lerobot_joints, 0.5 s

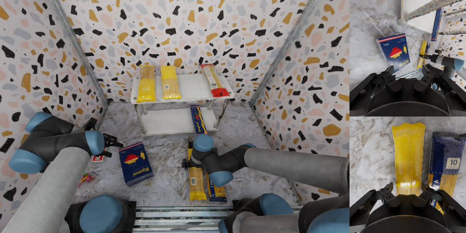R joints -156 -93 149 -145 -90 26, 218 -62 21, 0 0 -100, -3 -100 0, 85. L joints -170 -120 139 -100 -131 6, 232 316 208, 0 -67 -74, 13 -74 66, 85. Camera -56 64 794, 64 -2 -77, -1 -100 2
{"right_j1.pos": -156.1, "right_j2.pos": -93.1, "right_j3.pos": 148.5, "right_j4.pos": -145.2, "right_j5.pos": -90.2, "right_j6.pos": 25.6, "right_grip.pos": 100, "left_j1.pos": -170.0, "left_j2.pos": -119.6, "left_j3.pos": 138.5, "left_j4.pos": -100.2, "left_j5.pos": -131.1, "left_j6.pos": 6.0, "left_grip.pos": 100}

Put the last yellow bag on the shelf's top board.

{"right_j1.pos": -156.7, "right_j2.pos": -92.9, "right_j3.pos": 148.5, "right_j4.pos": -145.3, "right_j5.pos": -90.2, "right_j6.pos": 25.8, "right_grip.pos": 49, "left_j1.pos": -161.6, "left_j2.pos": -108.6, "left_j3.pos": 148.1, "left_j4.pos": -110.4, "left_j5.pos": -135.7, "left_j6.pos": 18.7, "left_grip.pos": 100}
